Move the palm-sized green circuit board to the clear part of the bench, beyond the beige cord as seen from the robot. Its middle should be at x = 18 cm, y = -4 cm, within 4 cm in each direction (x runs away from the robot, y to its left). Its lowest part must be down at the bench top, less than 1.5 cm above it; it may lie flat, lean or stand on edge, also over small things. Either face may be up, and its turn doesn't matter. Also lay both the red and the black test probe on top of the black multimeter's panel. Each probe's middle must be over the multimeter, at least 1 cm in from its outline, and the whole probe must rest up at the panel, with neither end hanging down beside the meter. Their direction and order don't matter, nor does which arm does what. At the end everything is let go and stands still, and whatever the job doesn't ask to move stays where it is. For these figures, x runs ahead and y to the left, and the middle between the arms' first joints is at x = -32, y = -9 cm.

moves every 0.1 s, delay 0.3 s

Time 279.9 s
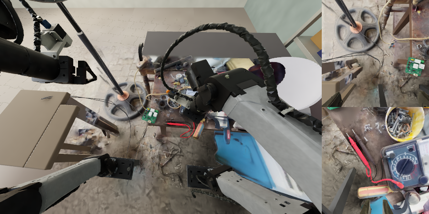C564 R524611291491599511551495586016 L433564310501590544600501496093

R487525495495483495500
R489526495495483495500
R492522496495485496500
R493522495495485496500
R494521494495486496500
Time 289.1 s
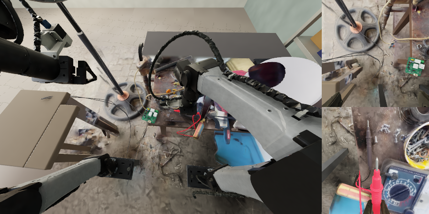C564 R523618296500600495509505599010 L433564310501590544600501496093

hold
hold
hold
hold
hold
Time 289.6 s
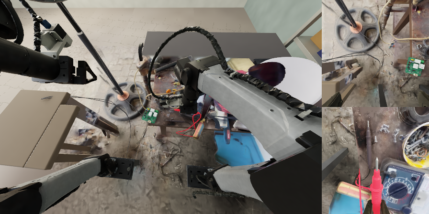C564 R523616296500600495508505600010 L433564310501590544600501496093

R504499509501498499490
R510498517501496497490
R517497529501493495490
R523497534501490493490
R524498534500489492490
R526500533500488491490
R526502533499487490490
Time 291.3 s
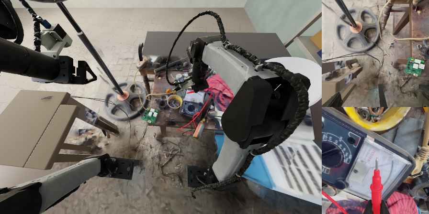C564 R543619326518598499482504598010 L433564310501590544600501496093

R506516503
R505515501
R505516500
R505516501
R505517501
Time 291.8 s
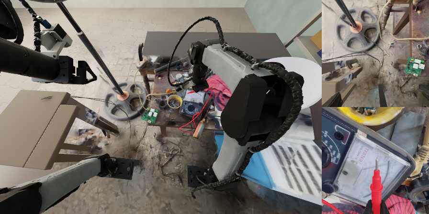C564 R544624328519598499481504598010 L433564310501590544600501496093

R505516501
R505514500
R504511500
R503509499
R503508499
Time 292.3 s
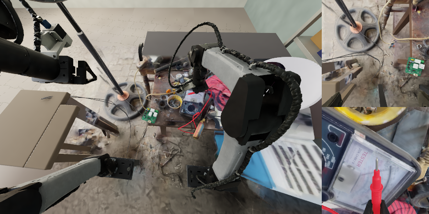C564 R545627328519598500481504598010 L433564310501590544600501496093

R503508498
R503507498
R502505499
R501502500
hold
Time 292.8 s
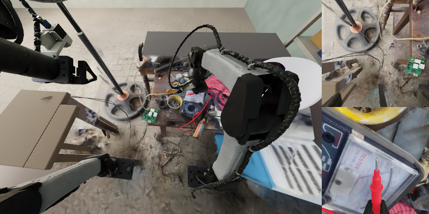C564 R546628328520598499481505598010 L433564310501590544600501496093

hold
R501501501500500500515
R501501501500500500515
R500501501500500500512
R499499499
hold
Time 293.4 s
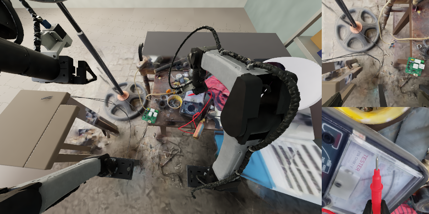C564 R546629328521598499481505598024 L433564310501590544600501496093

hold
R497489498
R495479498
R486463489500501501500
R477451480500502502500
R471460467500505504500
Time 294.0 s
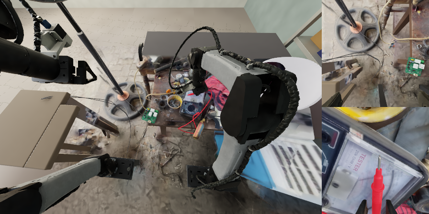C564 R546628328521598499481505598024 L433564310501590544600501496093

R468466459501507505500
R469475456501509507500
R470485456500511508500
R469490458500511508500
R468491459501512509500
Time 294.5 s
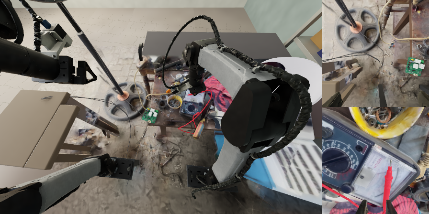C564 R538619319520598498483506598024 L433564310501590544600501496093

R467495462503512509500
R467500465504512510500
R467504468504512510500
R471511476504512510500
R475513484505511510500
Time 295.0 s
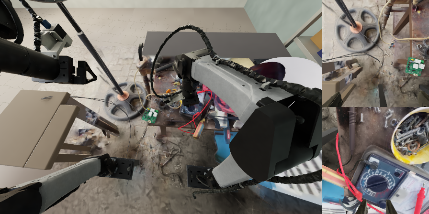C564 R527620302514599493492509599024 L433564310501590544600501496093

R479513490505510510500
R481510495506509509500
R481505498506507509500
R483499500506505508500
R485497501505505507500
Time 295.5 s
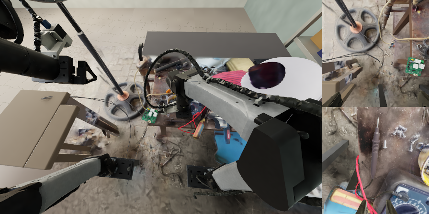C564 R521629293509599490501509600024 L433564310501590544600501496093

R487497501505504507500
R488498500504504507500
R489499499503503506500
R488498500503503506500
R488499500503503506500
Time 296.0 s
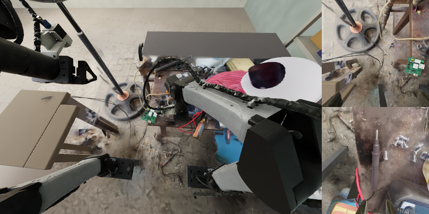C564 R519633292506600492505508600024 L433564310501590544600501496093

R489498499503503506500
R490496499503502505500
R490493500503502505500
R490491501503501505500
R491491500503501505500
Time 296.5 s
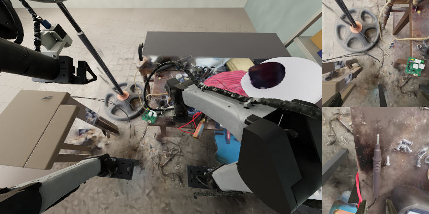C564 R519636292505600493507507600024 L433564310501590544600501496093

R491491500502501505500
R492492500502501504500
R495495500501501503500
R497497501
R499498501
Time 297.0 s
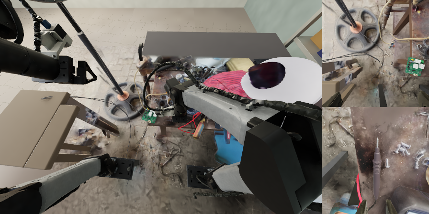C564 R517634292501600495507505600024 L433564310501590544600501496093

hold
hold
hold
hold
hold
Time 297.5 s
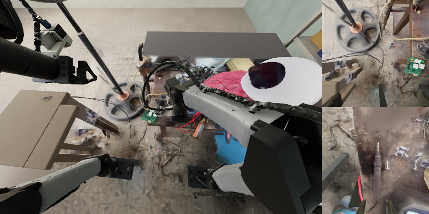C564 R516634292500600495508505600024 L433564310501590544600501496093

hold
R500509501
R500516501
R500520501
R501523498499501499500
R501523498
R502522498498501498500
R502521497497501498500
R502520497497500498500
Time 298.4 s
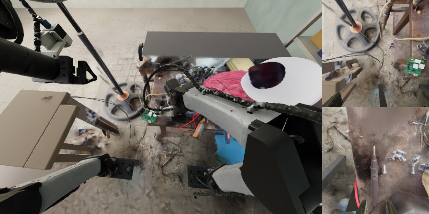C564 R515637293498600498508502600024 L433564310501590544600501496093

R503520496497500498500
R503521495497500498500
R503521495497500498500
R503520495497500498500
R503517495497500498500
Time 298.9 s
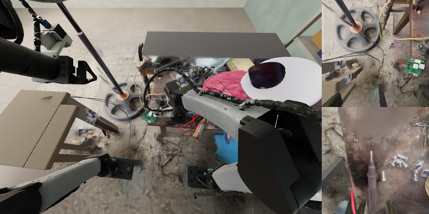C564 R515640294498600498509502600024 L433564310501590544600501496093

R503514495497500497500
R503513494496500497500
R504512494496500497500
R503510495497500498500
R502505496
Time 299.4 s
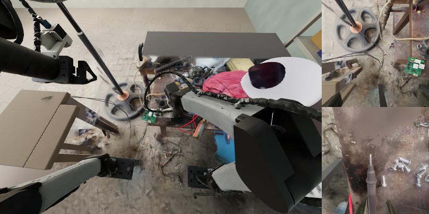C564 R515642294498600498509502600024 L433564310501590544600501496093

R501502498
hold
hold
hold
hold
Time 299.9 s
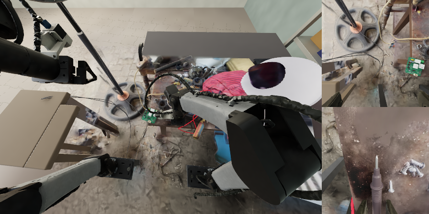C564 R516645292499600496509504600024 L433564310501590544600501496093

R501500500500500499476
R501500500500500499476
R501500500500500499490
R501500500500500500490
R501500500500500500490
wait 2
R501489500
R501478500
R502456501
R502435505
R511424514
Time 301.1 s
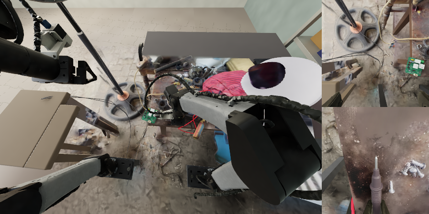C564 R516645291501600494509506599010 L433564310501590544600501496093

R522425516
R530445512
R530461507496498498490
R519477498496496498490
R510485496497496499490
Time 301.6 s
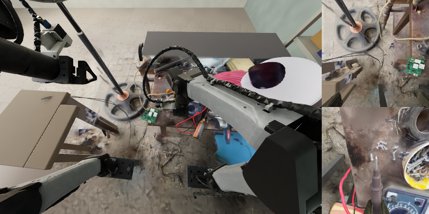C564 R519622300499600499512501599010 L433564310501590544600501496093

R505492496498496500490
R503493498
R502493500
R502493501
R501493502
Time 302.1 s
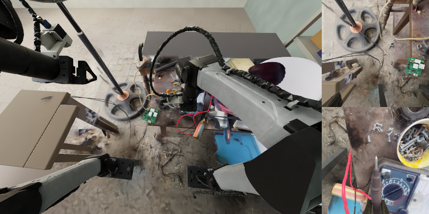C564 R524618299501600495510505599010 L433564310501590544600501496093

R500494502
R499496500
R499497499
R499498500
R499498500
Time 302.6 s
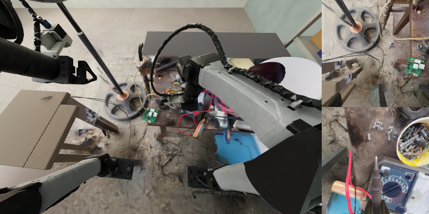C564 R524617299501600495508505600010 L433564310501590544600501496093

R499498500
R499498500
R499498500
hold
hold
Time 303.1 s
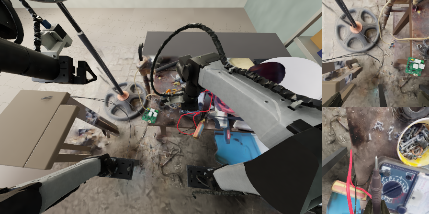C564 R524617299500600494508506600010 L433564310501590544600501496093

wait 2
R507499509500497497490
R513497517501494495490
R522498528501490492490
R529505533499487488490
R531510531497485486490
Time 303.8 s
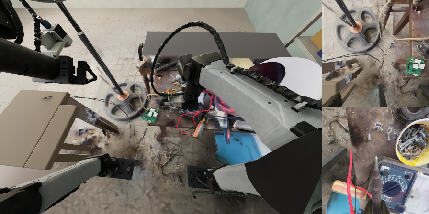C564 R525614301499600497507503600010 L433564310501590544600501496093

R533515530496484485490
R532518529497483485490
R531520528497483486490
R526526522497487489490
R520527518498490491490
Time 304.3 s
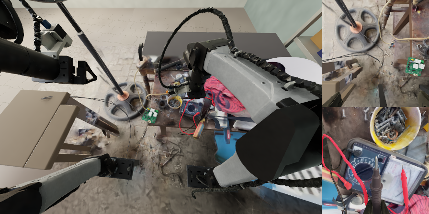C564 R535614314510599500493501600010 L433564310501590544600501496093

R515527514499493493490
R512527511499495495490
R509524506498496495490
R508524503497498496490
R506524502497498496490
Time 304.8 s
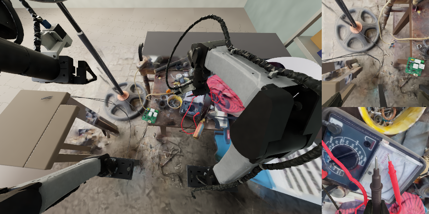C564 R542619320517599501483502598010 L433564310501590544600501496093

R507526500496499496490
R507527499496499496490
R508527499496499496490
R507525500496499497490
R506522500497499497490
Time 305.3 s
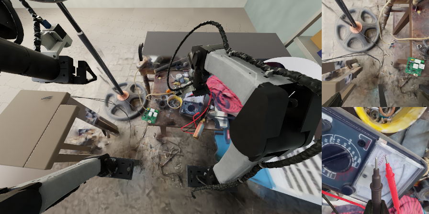C564 R543623321518598502481501598010 L433564310501590544600501496093

R506520499497499497490
R505518498496499496490
R505516498496499496490
R505516498496500496490
R505516498496500497490
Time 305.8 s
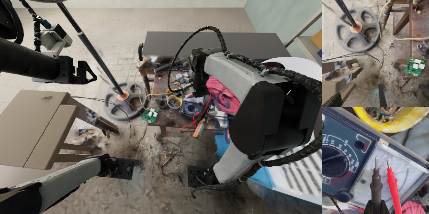C564 R544625321518598502481501598010 L433564310501590544600501496093

R504513498497500497490
R503508498
R502503499
hold
hold
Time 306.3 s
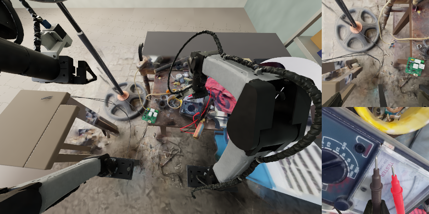C564 R545629321520598499481505598010 L433564310501590544600501496093

hold
hold
R499501499500500500514 L508508498500501500467
R499501499500500500512 L515516497499502500467
R498493499500500500510 L524524494499504500481
R496484500 L527525494501503501500
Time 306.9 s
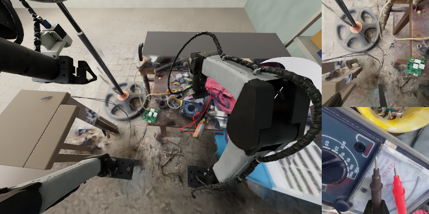C564 R545629321521598499481505598011 L433565310501590544600501496079

R495477500 L527525495502502501500
R496469498 L526525497503501501500
R497465494 L525525499503500501500
R497463490 L525526500503500501500
R497468491 L516516502504499501500
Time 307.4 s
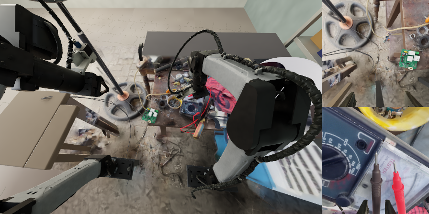C564 R545626321521598499481505598022 L446578306505592539599500485060

R498469491502504504500 L516516502504498501500
R500470490504509507500 L519518502504499501500
R500469490505513510500 L524525499503500501500
R499472493505511509500 L517517500
R500475492505512510500 L516516501503498500500
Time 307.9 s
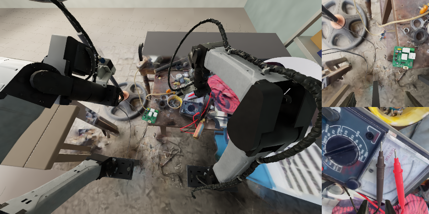C564 R545620319521598496482508598022 L457588304506592538598502480060

R499477490504513511500 L519517502504499500500
R500476489505515512500 L524526499503501500500
R499479489504512510500 L518519499
R499481488503512511500 L516519502503499500500
R499483487503513512500 L519522503503499500500
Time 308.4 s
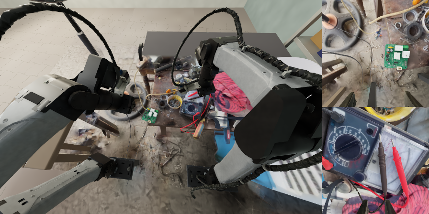C564 R547615318511599499495502600022 L467599301508593536597502474060

R501482485503515513500 L523531501502500501500
R500482488504512510500 L517524501
R498480490504512511500 L515523503502499500500
R498481489504513512500 L516525504503500499500
R500481488504515513500 L519534502502501500500
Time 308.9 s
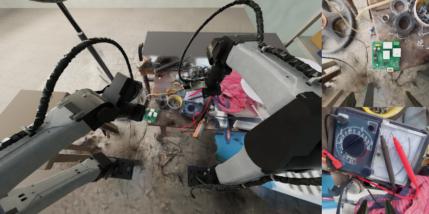C564 R549612314502600500510500600022 L476610298509594534595502469060

R502479485505518515500 L519534500501501501500
R502476485506520517500 L517528503502500500500
R502475485507521519500 L510514506504499499500
R501474486507521519500 L504506507504498499500
R496479491506516515500 L501500506504498499500
